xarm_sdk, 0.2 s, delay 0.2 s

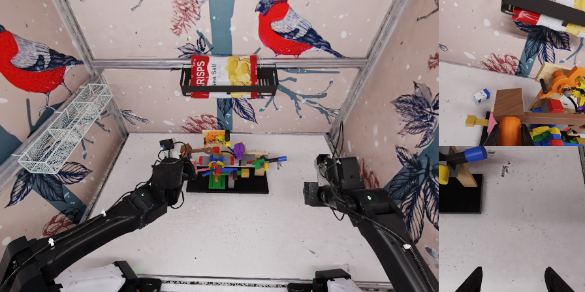R 249 -287 214, 60 0 -80, 0 -100 0, 59. L 345 139 268, 97 -6 -24, 0 -97 25, 20. Camera -120 -6 802, 70 4 -72, 3 -100 -2
right.set_servo_cartesian([248.7, -287.3, 214.3, -179.9, -37.2, -0.3])
right.set_gripper_position(547)
left.set_servo_cartesian([345.2, 139.0, 267.8, 133.7, -69.4, 44.7])
left.set_gripper_position(181)

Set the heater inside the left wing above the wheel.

right.set_servo_cartesian([248.9, -287.3, 214.1, -179.9, -37.2, -0.3])
right.set_gripper_position(554)
left.set_servo_cartesian([355.2, 137.1, 268.1, 133.5, -69.4, 44.3])
left.set_gripper_position(60)
